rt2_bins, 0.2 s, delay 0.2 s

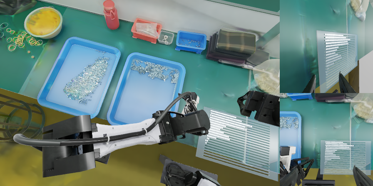R 277 -270 298, 45 1 -89, 2 -100 0, 92. L 229 -186 98, 37 -63 -69, -4 -75 66, 38. Camera 94 17 700, 29 9 -95, 29 -96 0

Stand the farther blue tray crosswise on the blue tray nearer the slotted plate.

0 128 128 128 128 128 128 0 128 128 128 129 128 128 149
